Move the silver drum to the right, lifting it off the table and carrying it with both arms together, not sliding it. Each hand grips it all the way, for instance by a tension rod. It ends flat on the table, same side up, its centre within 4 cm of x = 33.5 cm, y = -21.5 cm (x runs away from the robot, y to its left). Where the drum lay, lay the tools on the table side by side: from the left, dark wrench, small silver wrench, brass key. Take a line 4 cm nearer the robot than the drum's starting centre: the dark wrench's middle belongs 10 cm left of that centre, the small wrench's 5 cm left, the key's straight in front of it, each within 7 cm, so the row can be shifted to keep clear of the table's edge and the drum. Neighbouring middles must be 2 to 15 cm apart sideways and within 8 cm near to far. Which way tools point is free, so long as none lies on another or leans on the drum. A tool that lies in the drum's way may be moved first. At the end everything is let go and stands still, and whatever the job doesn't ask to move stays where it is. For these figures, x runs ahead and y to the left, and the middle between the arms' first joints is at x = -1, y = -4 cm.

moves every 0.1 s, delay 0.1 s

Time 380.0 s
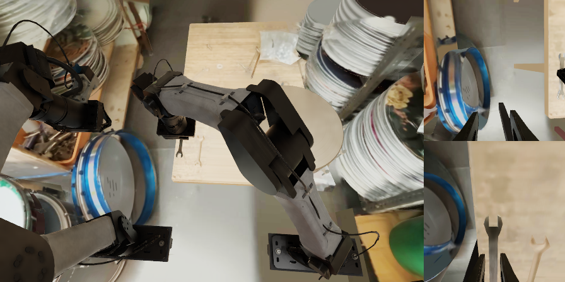C564 R469646321499599515600501496019 L423616317508593536600493495038

R502504489502501499490
R502507493501502498490
R502510495500502497490
R502510497501502497490
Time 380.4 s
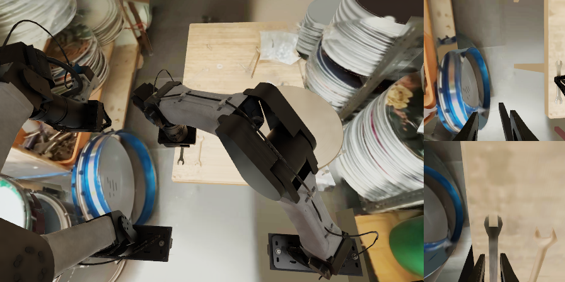C564 R469649317500599513600500497019 L423616317508593536600493495038

R502511498500502497490
R503511497500502496518
R503511498500502497518
R503511498500501497514
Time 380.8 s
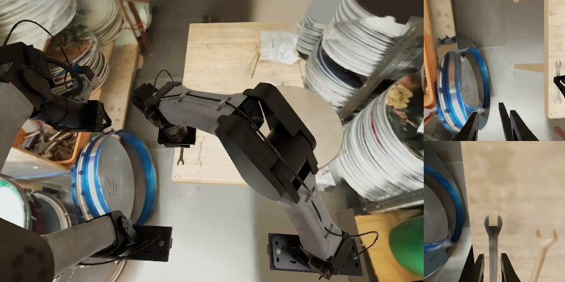C564 R469649317500599514600500496028 L423616317508593536600493495038

R503511498500501496500
R503510498500501496500
R502510498500501497500
R499496500503501500500
R496481503505502503500
R497464502505501502500
R497447502505501502500
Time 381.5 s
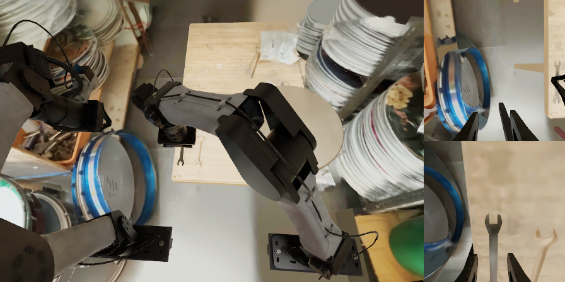C564 R469648317500599514600501496035 L423616317508593536600493495038

R503442515507502502500
R506444529510503503500
R516457537510503502500
R525468542510503500500
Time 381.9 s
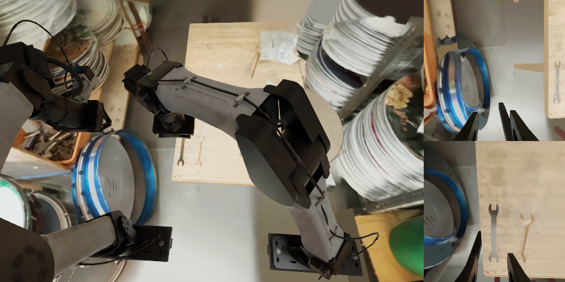C564 R470634319498599516600502496035 L423616317508593536600493495038

R529474542510502499500
R528476541510501499505
R527477540510501499505
R527477542511501499500
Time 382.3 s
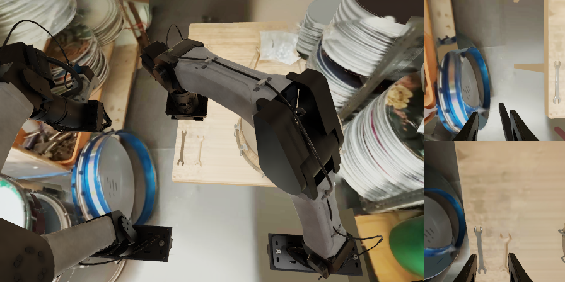C564 R479630330500598521600501492038 L423616317508593536600493495038

R520479533510501499500
R520481534511501499500
R521482537511501499500
R527483542512501499500
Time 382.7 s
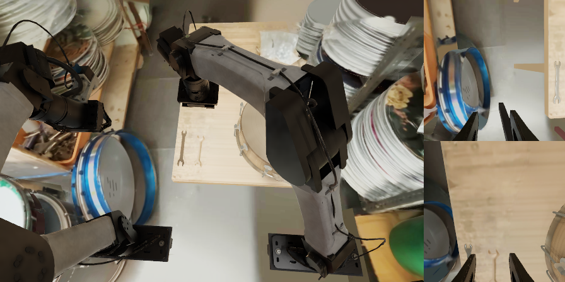C564 R486628339501596527600501491039 L423616317508593536600493495038

R523484535510502499500
R523487533510501498500
R523488535510501498500
R527490540511501498500
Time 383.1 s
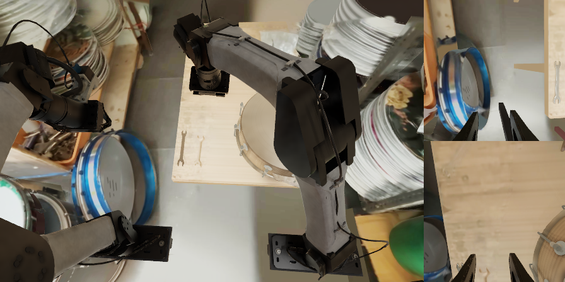C564 R493626349501594534599502490039 L423616317508593536600493495038

R524492532508502498500
R525495532508502497505
R524498535508502497505
R527501540509502497500
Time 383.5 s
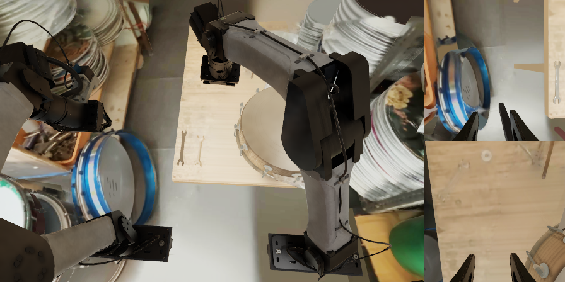C564 R500624359502591542599504488043 L423616317508593536600493495038

R524504532506502497500
R525511531504502496500
R524512534505502496500
R527512539506502496500
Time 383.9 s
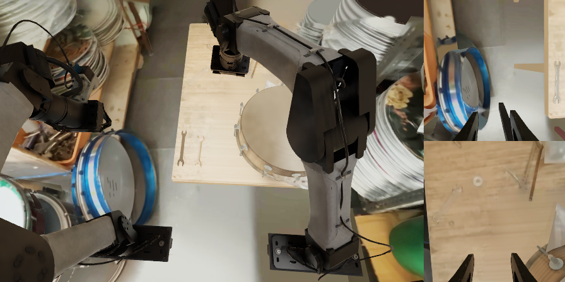C564 R507623369502587549599505487044 L423616317508593536600493495038

R524511530504502496500
R525512530504502496500
R525513534505502497500
R529514539506502497500
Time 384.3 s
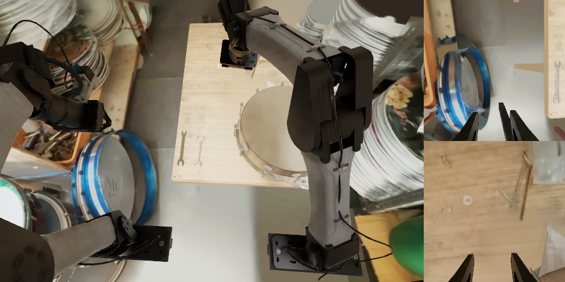C564 R514625378504585553599504485044 L423616317508593536600493495038

R525515529504502497500
R524517528503502497500
R522517531503501498500
R524519534504501498500
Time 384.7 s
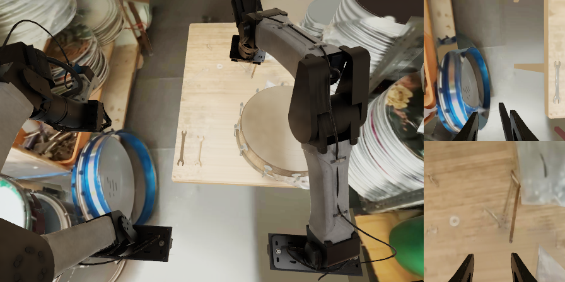C564 R522628388506581558599504484044 L423616317508593536600493495038

R520518524
R517520519
R512518519501501499500
R511519520
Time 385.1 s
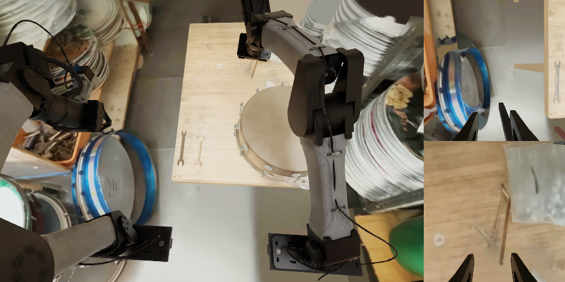C564 R528631395509580560598503482044 L423616317508593536600493495038

R512520517
R510517512
R507516508
R503516505
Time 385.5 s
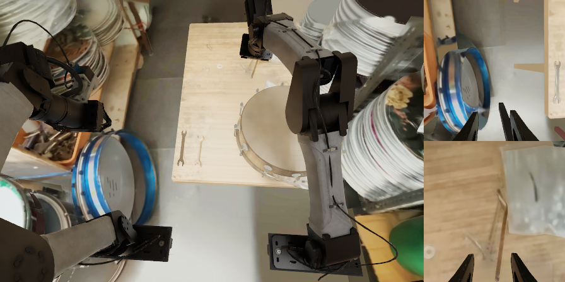C564 R531634398509579560598502482044 L423616317508593536600493495038

R502518504499500500500
R503524501496500499500
R503527499495500499500
R503528499495500499500
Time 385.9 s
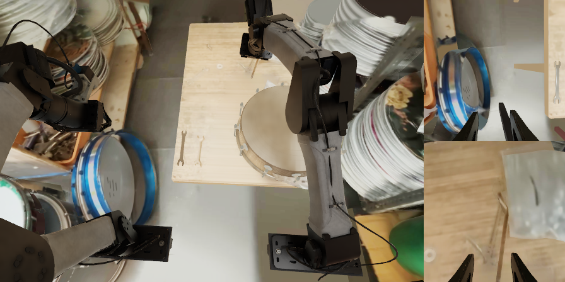C564 R531635399509579561598503482044 L423616317508593536600493495038

R503522500497501500500
R503517501
R503516501
R503516501
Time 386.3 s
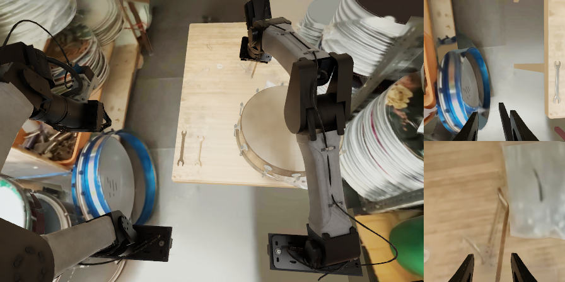C564 R531638399509580560598502482044 L423616317508593536600493495038

R503516501
R503516501
R503516501
R503514501
R502506502
R502499503
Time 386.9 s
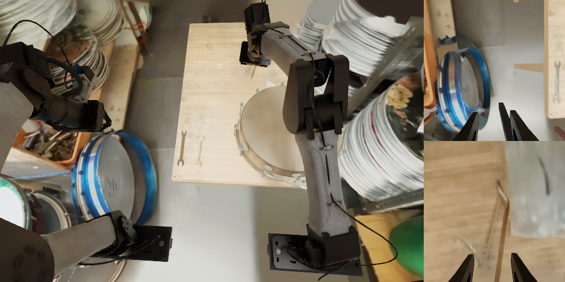C564 R531642398510581557598501482044 L423616317508593536600493495038

R501496503
R500496503
R500496503
R500496503
R500496503
R500496503
R500496503
R500497502
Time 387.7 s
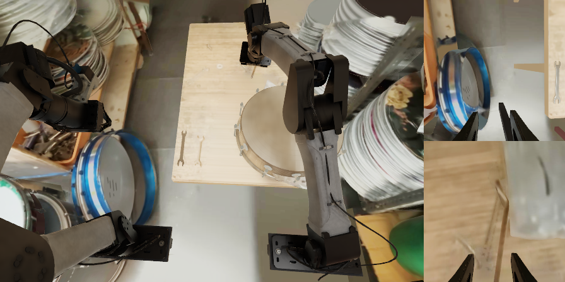C564 R531642399510581557598501482044 L423616317508593536600493495038

R501498501
R500498501
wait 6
R502501501500501500500
R504504502500502500500
R506506502499503499500
R507509501499504499500
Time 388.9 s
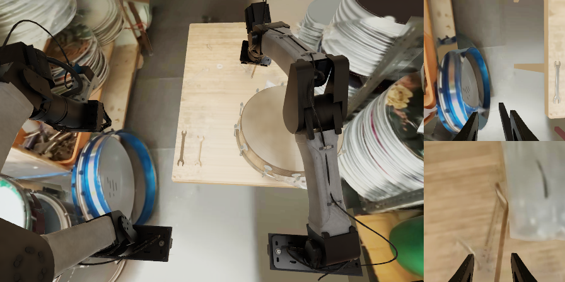C564 R532642399510581558598502481044 L423616317508593536600493495038

R507511500498504498500
R506511498498504498500
R506512498497503498500
R505512496497502498500
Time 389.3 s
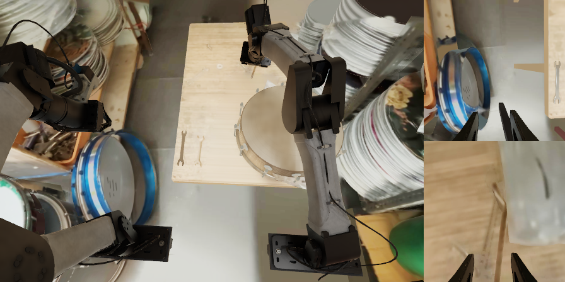C564 R532644400511581558598502479044 L423616317508593536600493495038

R505513496497502497500
R505513496497502497500
R504515495497502497500
R504515495497501497500
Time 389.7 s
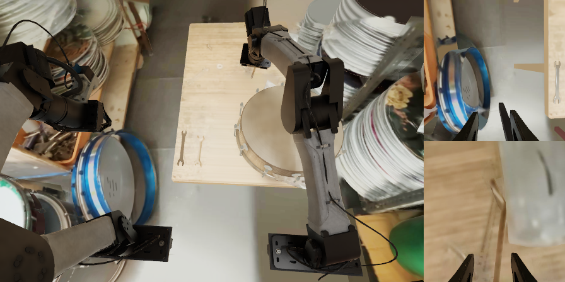C564 R533646400511582556598502478044 L423616317508593536600493495038

R504514495497501497500
R504516495496501497500
R504518494496501497500
R504518494496501497500
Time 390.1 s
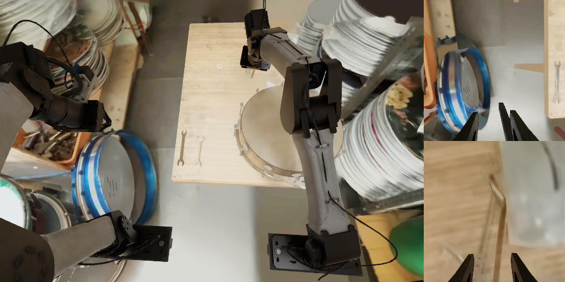C564 R533649399512583555598501478044 L423616317508593536600493495038

R504515495497501497500
R504516494496501497500
R504519493496501497500
R504522493495501497500
R504525492495501497500
R504527491494501497500
R504530489493501497500
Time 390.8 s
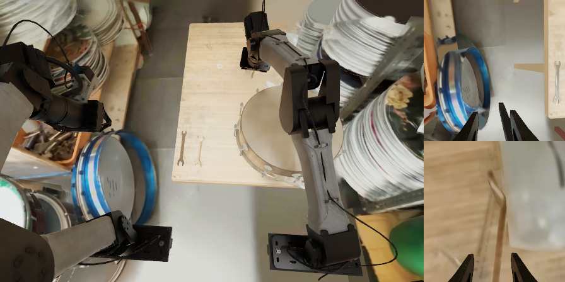C564 R533650400512583555598500478044 L423616317508593536600493495038

R504533489493501497500
R504535488492501497500
R500500500500500500500
R500500500
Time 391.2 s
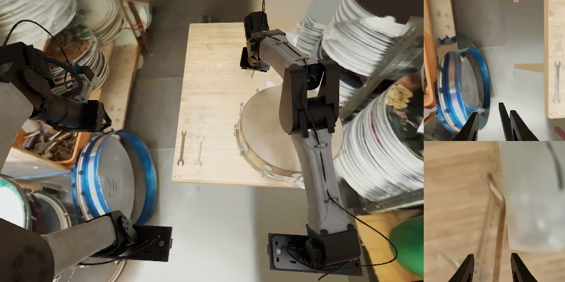C564 R533650400513582556597500478044 L423616317508593536600493495038

R500502499
R500502499
R500506498499500500494
R500508497498500500494
R500512496
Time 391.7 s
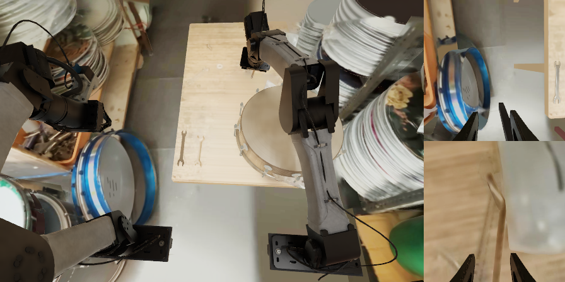C564 R533650401513582556597500478040 L423616317508593536600493495038

R500515495497500499500
R501517494496500499500
R501520493495500499500
R501519493495500499462
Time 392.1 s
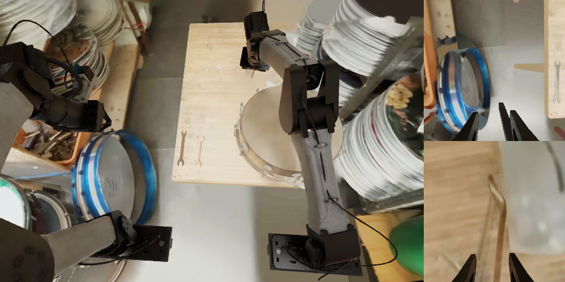C564 R533650401513582556597500478039 L423616317508593536600493495038

R501519493496500499462
R500519493495500499485
R500519492495500499484
R499519492495500499484
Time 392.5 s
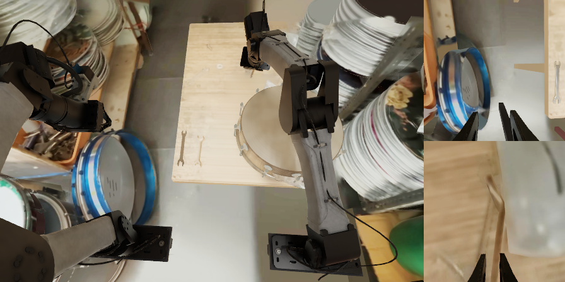C564 R533650401513582556597500477017 L423616317508593536600493495038

R500519492495500499490
R500519492495500499490
R500519492495500499490
R500519492495500499490
R499519492495500499490
R500519492495500499490
R500518492495500500490
R500518492495499500490
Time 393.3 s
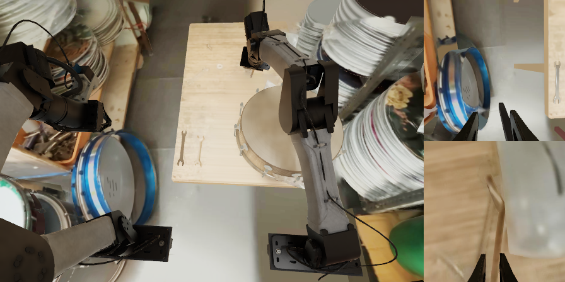C564 R533650401513581556597500477017 L423616317508593536600493495038

R495500494496499500490
R491482495498499500490
R482472492
R475466489503499501490
R464465484505498501490
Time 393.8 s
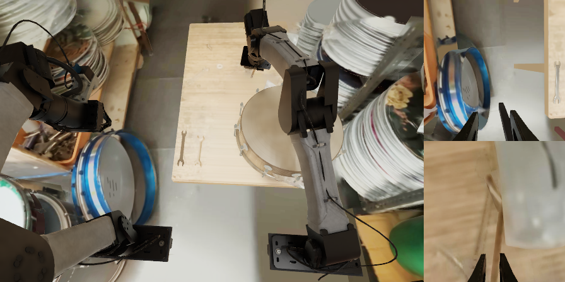C564 R533649399514584553597499476017 L423616317508593536600493495038

R456464477505497501490
R462463482505497501490
R465464481506498501490
R468464480507500501490
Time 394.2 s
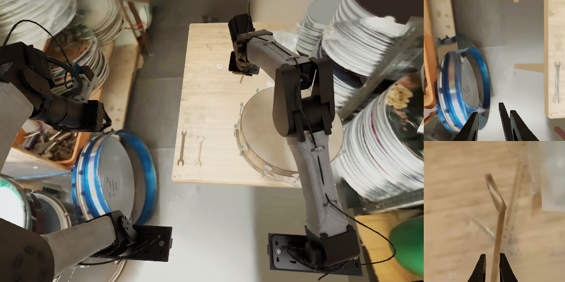C564 R521649392511585552598499480017 L423616317508593536600493495038

R471463479507500501490
R467464476507500501490
R466464474507499501490
R468464474507500501490
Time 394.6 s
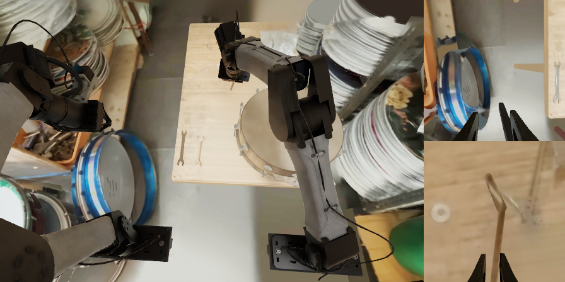C564 R512649384510585551598500482017 L423616317508593536600493495038

R470464472508500501490
R471464470508500502490
R474464469508500502490
R476464468508500502490
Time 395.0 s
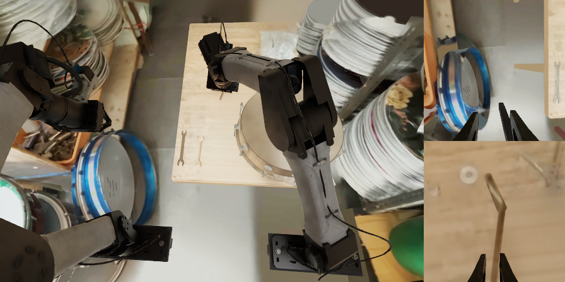C564 R502648373508585552599500484017 L423616317508593536600493495038

R479466466508501502490
R481467466507501501490
R484469464507501502490
R486470463508500502490
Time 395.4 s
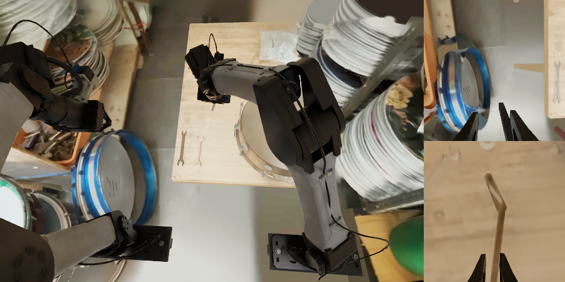C564 R496647363507585552599501485017 L423616317508593536600493495038

R488470462508500502490
R491471462507500502490
R493473461507500502490
R494475461507501502490
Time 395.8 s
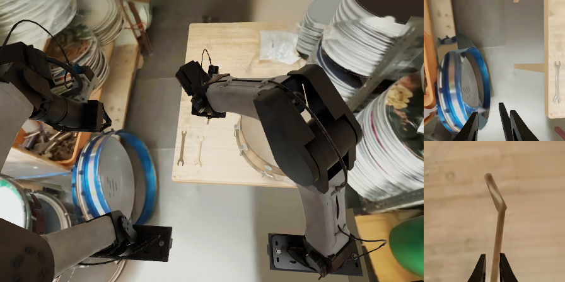C564 R492646347505585553599501488017 L423616317508593536600493495038

R496477460507501502490
R497478460507500502490
R499479463507500503490
R500480463507500503490
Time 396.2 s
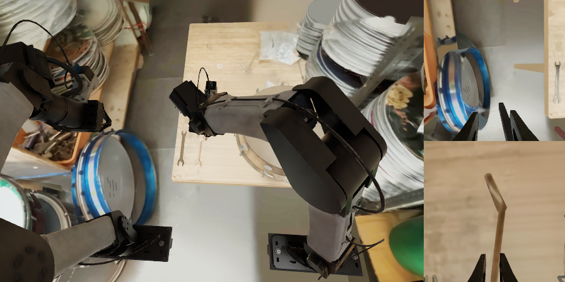C564 R491646333505585553599501489017 L423616317508593536600493495038

R502482462506501502490
R502482467506501502490
R503485467506501502490
R505488465506501501490
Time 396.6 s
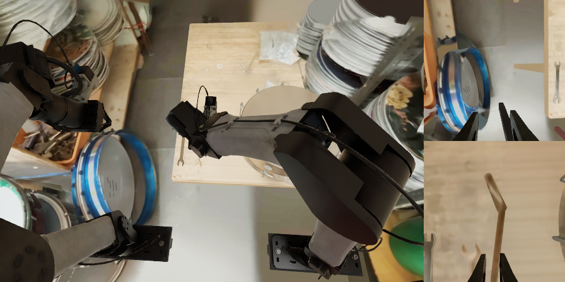C564 R491647320504585553600502491017 L423616317508593536600493495038

R503487475506501502490
R503489480506501502490
R504491481506501502490
R505496481505500501490
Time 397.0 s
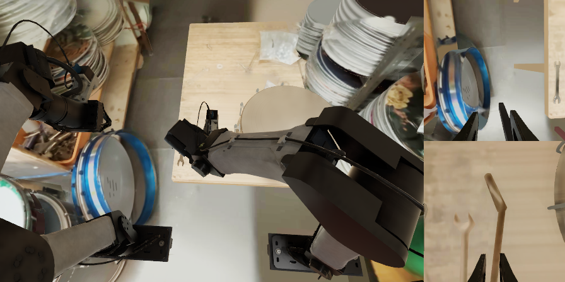C564 R492649311504585552600500491017 L423616317508593536600493495038

R504498484504500500490
R505500489
R506501490501500498490
R506502491
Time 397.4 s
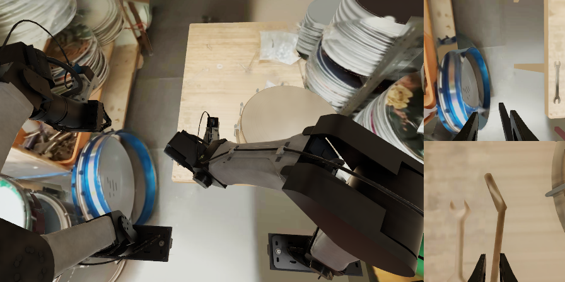C564 R492650308505583555600501491017 L423616317508593536600493495038

R506504491499499497490
R507504491499499497518
R506503492499499497518
R506503492499499497515
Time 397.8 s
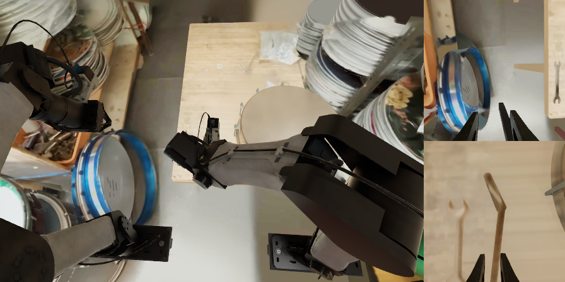C564 R492650307505583555600500490026 L423616317508593536600493495038

R505502492
R505502493
R505501493
R501488495502499502500
R497475498505499506500
R497458498504499506500
R497442498504499505500
